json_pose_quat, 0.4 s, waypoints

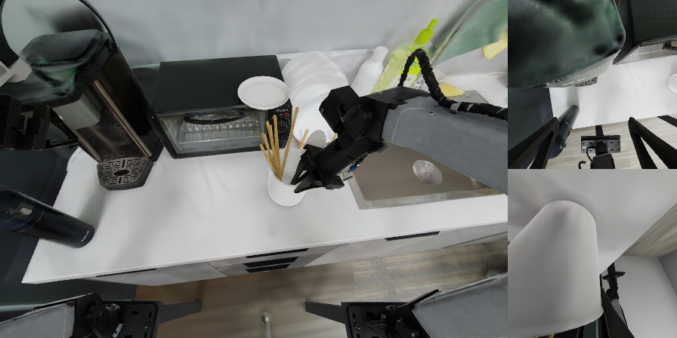R 275 -106 313, -15 55 -83, -96 -27 -1, 19. L 275 349 483, 43 -2 -90, -2 -100 1, 93. Camera 54 -5 744, 53 0 -85, 0 -100 0
{"right": {"position": [0.275, -0.106, 0.313], "rotation": [0.181, -0.762, 0.577, 0.234], "gripper": 0.019}, "left": {"position": [0.275, 0.349, 0.483], "rotation": [0.006, 0.976, -0.010, 0.220], "gripper": 0.093}}

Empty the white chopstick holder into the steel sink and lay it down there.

{"right": {"position": [0.268, -0.104, 0.307], "rotation": [0.174, -0.761, 0.577, 0.240], "gripper": 0.016}}
